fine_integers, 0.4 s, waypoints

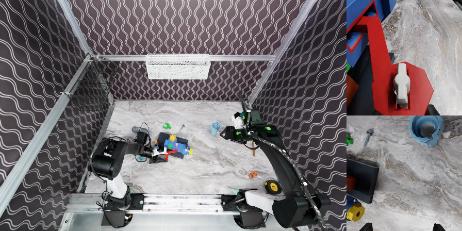R 284 -230 220, 42 32 -85, -6 -92 -38, 55. L 231 98 49, -8 -89 -45, -100 8 0, 37. Camera -104 45 890, 62 1 -79, 1 -100 0
28386,-23026,21979,-27056,1977,-5745,5459,23123,9818,4918,14695,-15908,9012,3717

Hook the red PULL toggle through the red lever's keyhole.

28351,-23033,21988,-27069,1960,-5733,5622,23057,9709,5481,14631,-15977,9095,0
